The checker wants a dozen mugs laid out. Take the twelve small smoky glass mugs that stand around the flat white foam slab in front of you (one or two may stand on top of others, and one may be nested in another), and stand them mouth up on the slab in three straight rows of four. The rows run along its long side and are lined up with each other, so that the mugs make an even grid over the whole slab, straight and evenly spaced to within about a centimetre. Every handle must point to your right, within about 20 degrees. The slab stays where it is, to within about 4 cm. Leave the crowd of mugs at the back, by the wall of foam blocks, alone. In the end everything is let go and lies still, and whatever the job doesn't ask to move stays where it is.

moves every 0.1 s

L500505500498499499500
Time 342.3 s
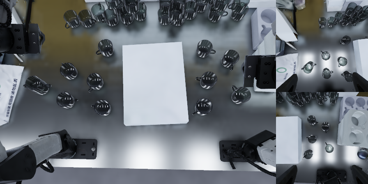C576 R565643297499589546600500501094 L415644319502587550600500496094

L501510500497498499500
L502525500492495498494
L503537501488491496494
L504544502486488496493
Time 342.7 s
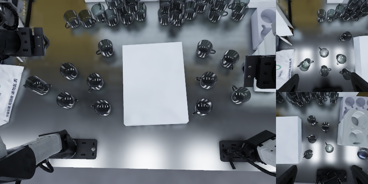C576 R565643297499589546600500501094 L417652318504591541600496500088

L503547504485486497500
L502547504484484498495
L501547504484483498500
L500548503483482499500
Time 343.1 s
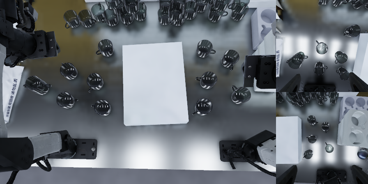C576 R565643297499589546600500501094 L419668318503597523599493513083

L501548502483482500500
L501548501484483501500
L502549500485484502500
L500549500489487502500
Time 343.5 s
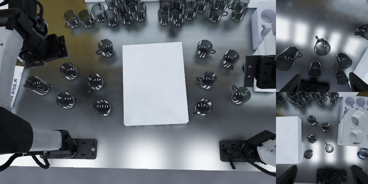C576 R565643297499589546600500501094 L420684318503600506596496528083

L499549500492490503500
L498543501496493503500
L498538502498495503500
L498528504500497502500
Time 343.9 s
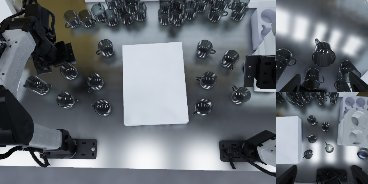C576 R565643297499589546600500501094 L421697318502600501594498534083

L497520503
L497511502
L497507500
L498505498
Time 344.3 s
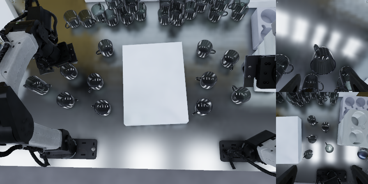C576 R565643297499589546600500501094 L421700320502600504594497535083

L498504496497499502500
L498505494497499502500
L498505494496499502500
L498504494497499502500
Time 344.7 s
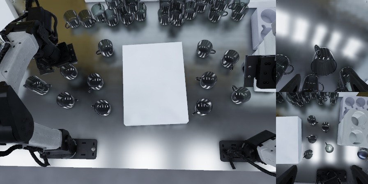C576 R565643297499589546600500501094 L420701320501600503594498535083

L499502496
L499500496
L500500497
L500500497
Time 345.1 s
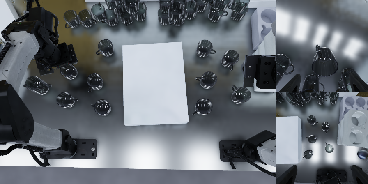C576 R565643297499589546600500501094 L420701319500600502593500536083

L500500497
L500499498
L501499498
L501499498
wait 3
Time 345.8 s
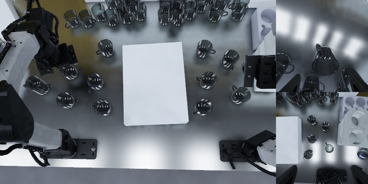C576 R565643297499589546600500501094 L420701319500600501593500536083

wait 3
R498503499499502501500 L501504500
R497506498499504502500 L501510500500501500500
R492516496495509504493 L501519500
R487526494492513506493 L501526504
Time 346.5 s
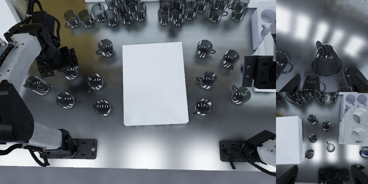C576 R563646296499590543600502498089 L420704316500600498593501535083

R483534491489520508494 L500526508503501500500
R479539490487526510500 L500524512504501500500
R477541489486531511495 L500515514505501500500
R475542488485533511500 L499508513505501500500
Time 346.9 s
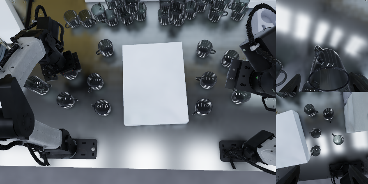C576 R557657293500595531597508476083 L421710316500600498594501535083

R475541487485535511500 L500504512504501500493
R474542486485536510500 L500504509503501500493
R475542486484536508500 L500504508503501500489
R474542485484536506500 L500503508503501500492
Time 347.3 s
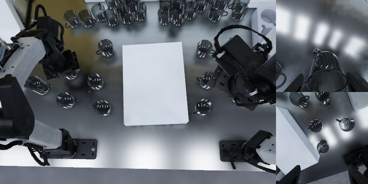C576 R549670291500599517583510445082 L420711317500600500594500535071

R476542485484535505500 L500503506502501500477
R478542484485533504500 L500503504501500500480
R484542485487527502500 L500499502500500500481
R487542487489522501500 L500495501500500500489
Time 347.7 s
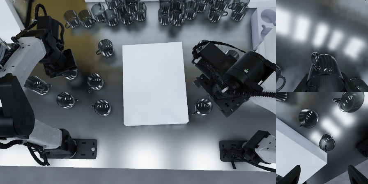C576 R542683288499600505564505423082 L420711318500600501594500535052

R492541489492515500500 L500485501500500499490
R495540492495509500500 L500475501500500500490
R498535493497505500500 L500459501
R499530494497503499500 L500447501
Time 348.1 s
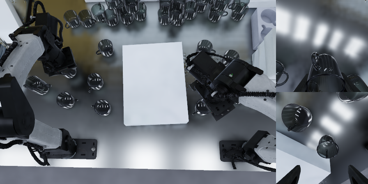C576 R541694288498600502556503417082 L420707319500600500594500535052

R499522494497501499500 L500448498
R500517493497500498500 L500453494
R502511492497500498500 L501466490
R504508490496500497500 L500475491
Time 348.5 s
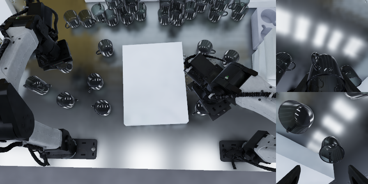C576 R539697289496600504556506417082 L420698320500600500594500535051

R506507490495500497500 L500480492
R507507489495500496500 L500481496
R507507488495500496500 L500481498
R507507488495500496500 L500481499503500500490
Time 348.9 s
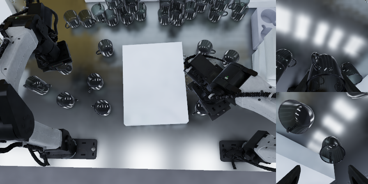C576 R539698288496600504556505417082 L420697319500600498594501535051

R507506489495500496500 L500483500503500500490
R506503492496500497500 L500490499
R505501493497500497500 L500497499
R505500494497500498500
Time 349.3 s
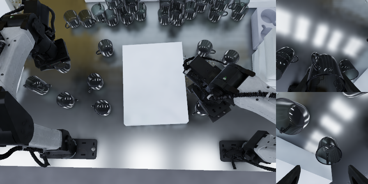C576 R540699287498600501556502417082 L420693319500600501594500535051

R503500496
R502500498
hold
hold
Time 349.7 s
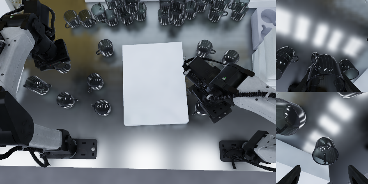C576 R541699286499600499556500417082 L420693318500600500594500535051

hold
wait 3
R501504500 L505496502500505500490
R501508499 L511492503500509500490
R501516499 L526487505500523500490
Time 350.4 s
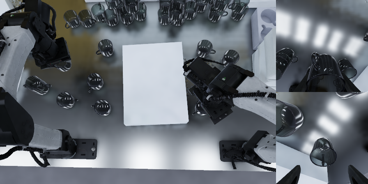C576 R542701285501600498556498417082 L422691320500600502595500530051

R499521501 L539486504499534500490
R496524505502500502500 L552492505497546500490
R493525507503500503500 L559500505496554501490
R492519508504500504500 L563506506495559502490
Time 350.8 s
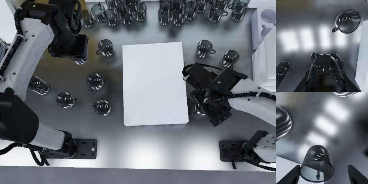C576 R544708283503600496556495417082 L440687324501600504599500483051

R491514509504500504500 L564507506496562502490
R491507509504500504500 L563505508497563502490
R492504508504500504500 L562504508497563502490
R494503506503500503493 L562504508497564502490
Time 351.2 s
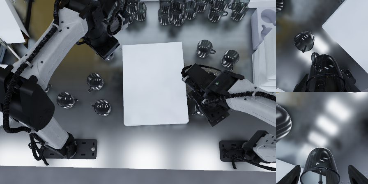C576 R542710284501600497556497417080 L462687328502600504568502427051

R495502505503500503493 L562506507497564503490
R495501505503500503489 L561506506497564503490
R495501504502500502493 L561507505497565504490
R496500504502500502477 L554508504496560504490
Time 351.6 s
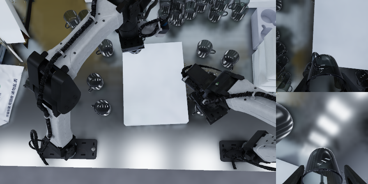C576 R542711285500600498556498417064 L485686334504600505509505401051

R497500503502500502480 L547510502496556505490
R498497502501500501481 L530514498495542506490
R499494501501500501488 L517518494495532506490
R499484501501500501489 L504523492494519506490
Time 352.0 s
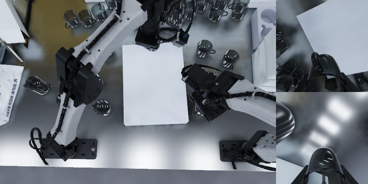C576 R542711285500600498556499417051 L498687336504600504468505405051

R499474501501500501489 L498526493495511505490
R499458501 L497527495496505504490
R499446501 L497529496496503503490
R502450498 L500523499498502502490
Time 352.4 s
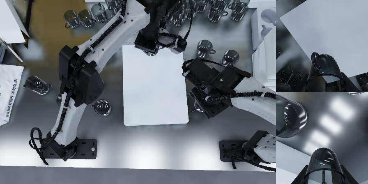C576 R539701287497600501556503417051 L497693335500600500462501407051

R506460494 L502516501
R509476491497500497490 L501513501
R508484492497500497490 L500512499
R506488495 L499512498
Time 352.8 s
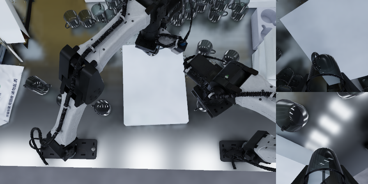C576 R541696286499600499556500417051 L497694335501600501462502408051

R503488497 L499511498
R502488499 L499511498
R501488499 L499508498
R501490499 L500505499
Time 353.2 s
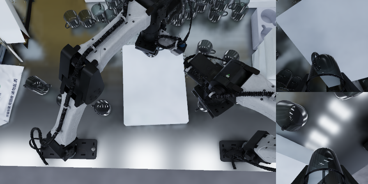C576 R541694286499600499556500417051 L497696335500600500461500408051

R501494499 L501503499
R501498499 L500502500
L500502499
L500502499
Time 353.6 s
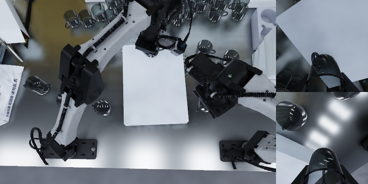C576 R541693285499600499556499417051 L497696335500600500461500408051

hold
hold
hold
L500501500499500500514
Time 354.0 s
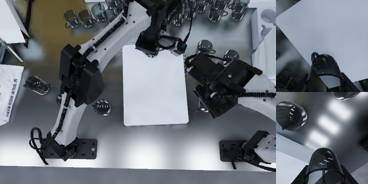C576 R541693285499600499556499417051 L497696335500600500461500408053

L500501500499500500511
L500498500500500500507
L500495500
L500488500
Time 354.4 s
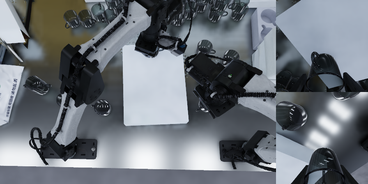C576 R541693285499600499556499417051 L497696335500600500461501408062

L500480500
R496494503500494500490 L498469500501499499500
R493488506500488500490 L496464497501499498500
R484485512500471500490 L482468497500494499500
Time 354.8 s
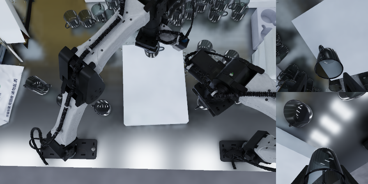C576 R539689287497600501560503420051 L498688336503600504461505408062

R479489515499455498490 L470470499500489499500
R474497518498440496490 L449476503497480501504
R470502520498429496490 L430476508496471502500
R467505521498423496490 L419484511497466501508
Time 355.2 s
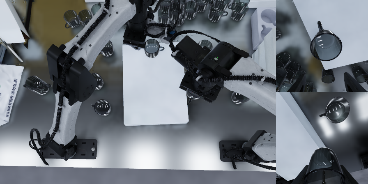C576 R530686295498600501592502462051 L484687339500600500478500403067

R466505522499420496490 L416495509498464500506
R466505522499418497490 L426510508501466499508
R466505523499418497490 L438520514505468497506
R466506523499418497490 L459523516508476497508
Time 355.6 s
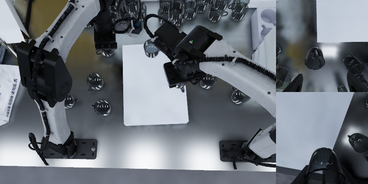C576 R518686304498600502593501536051 L458695338497600492511492401077

R466507522499417496490 L475522518509482497506
R467508521499418496490 L491511516510489497500
R468508521499419496490 L499502514509493496500
R473511517499430496490 L501493511508496497500
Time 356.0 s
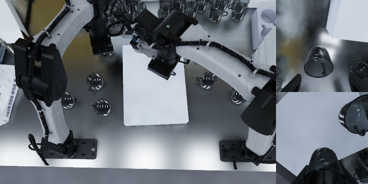C576 R506685313498600503543498590051 L454703340498600494521495402081

R479515512499440495490 L500489509507497497500
R487523504498458495490 L499488506506497498500
R490528501498472495490 L499487504505497498500
R492530501498484496490 L498487503504497498500
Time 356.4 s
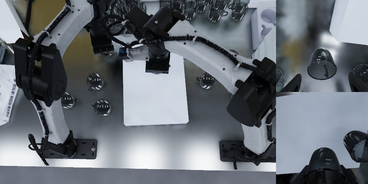C576 R503688315499600502506498600051 L454704342499600496521497402081

R490531504499491497490 L498486502504497498500
R490528504499494498490 L498487502504497498500
R491525504500496498490 L498490502503497499500
R492521502500496499490 L498496502
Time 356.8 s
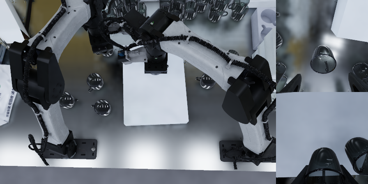C576 R501692316500600502502498600051 L454700342500600500523500403081

R493518501500497499490
R495517500499497498490 L500502500
R496517499499497498490 L500502500
R496517499499497498490 L500502500
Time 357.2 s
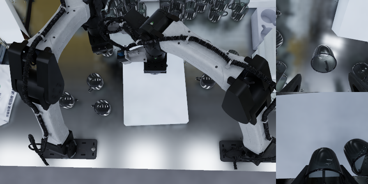C576 R501692317499600502501498600051 L454700342500600500524500403081

R496517499499497498490
R497515499499498498490
R499511499
R501506500
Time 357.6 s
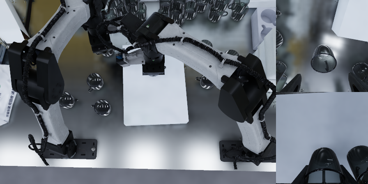C576 R499696316501600501499499600051 L454700342500600500524500403081

hold
hold
hold
hold
R501500500500500500514 L500507500
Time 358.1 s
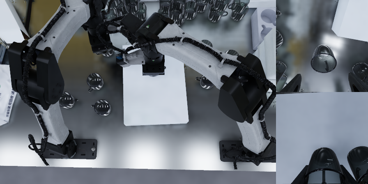C576 R499697316501600501499499600053 L454700342500600501524501403081

R501500500500500500510 L500513500
R500496500500500500507 L500524500
R500491500 L499534499
R500482501 L500533501
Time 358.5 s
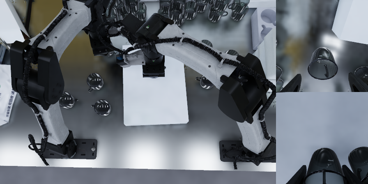C576 R500697316501600501499499600061 L454705341500600500524500403081

R500474500 L501530503
R502462501 L501521504
R506456500 L501514503
R523462505 L500510501499501500495
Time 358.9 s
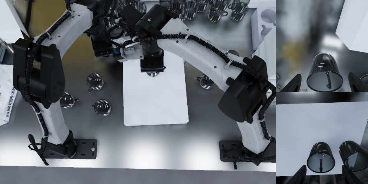C576 R498686318497600504498496600061 L454710343500600502524501403080

R540473510497500496500 L499509499498501500495
R563487519496500495505 L499509498498501500490
R577488528497500497505 L499509498498500500492
R584489531499498499508 L499508498498500500477
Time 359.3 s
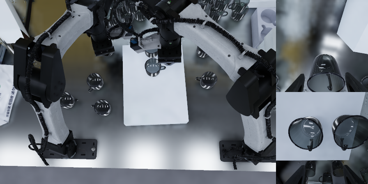C576 R515687325503600498500502600067 L454711343500600501524501403065

R580488533502496502505 L500506498498501500480
R571501532504495503508 L500500499499501500481
R564515533504494503506 L501495499499501500489
R547525527504494502508 L501485499499501500490
